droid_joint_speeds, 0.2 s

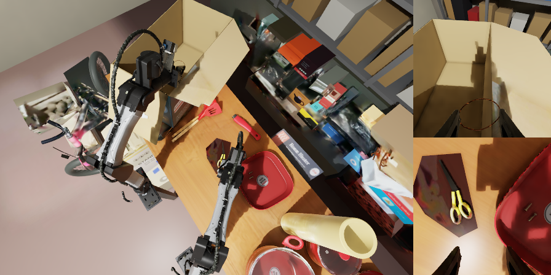R joints 35 120 106 -57 2 3, 398 44 115, 29 16 -95, 53 -85 2, 54. L joints 28 94 115 -47 0 0, 411 446 416, 80 41 -45, 46 -89 0, 47. Camera 207 -24 1032, 19 27 -94, 81 -58 0

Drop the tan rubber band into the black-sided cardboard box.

[0.06, 0.30, 0.32, -0.05, -0.06, -0.07, 0.43, 0.19, 0.24, 0.23, 0.02, 0.00, 0.00, 0.54]
